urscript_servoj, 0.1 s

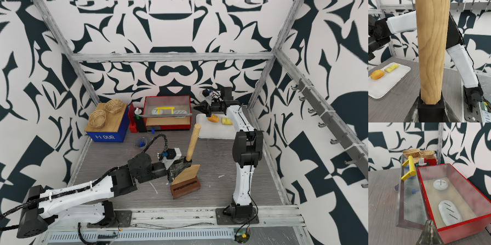R joints 2 123 111 -32 -69 -42, 503 -125 248, 21 94 -26, 97 -22 -1, 0. L joints -66 65 47 11 4 0, 151 -65 303, 33 -94 -12, -94 -33 1, 25. Camera -120 -47 884, 63 -1 -78, -2 -100 0
servoj([0.0364, 2.1395, 1.9306, -0.5648, -1.2101, -0.7289]) # right
rq_move(255) # right
servoj([-1.1547, 1.1284, 0.8173, 0.1947, 0.0750, 0.0077]) # left
rq_move(186) # left

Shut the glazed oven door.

servoj([0.1089, 2.1621, 1.9185, -0.4134, -1.1477, -0.6117]) # right
servoj([-1.1546, 1.1468, 0.7160, 0.3009, 0.0746, 0.0119]) # left
rq_move(255) # left
